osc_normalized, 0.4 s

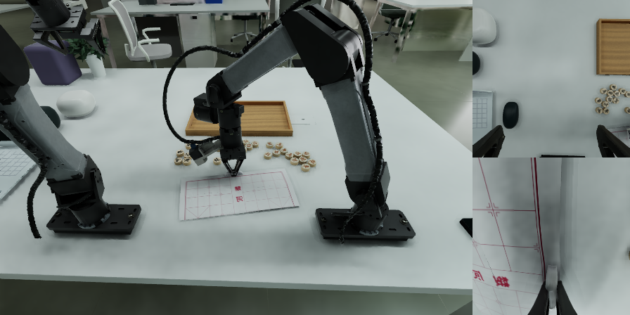R 165 -9 18, -18 -4 -98, 97 16 -19, 9. L 279 363 320, 48 2 -88, 3 -100 -1, 93. Camera -327 -45 480, 77 4 -64, 4 -100 -2

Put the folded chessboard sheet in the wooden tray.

[0.005, 0.005, 0.169, 0.004, -0.002, 0.000, 1.00, 0.000, 0.000, 0.000, 0.000, 0.000, 0.000, -1.00]
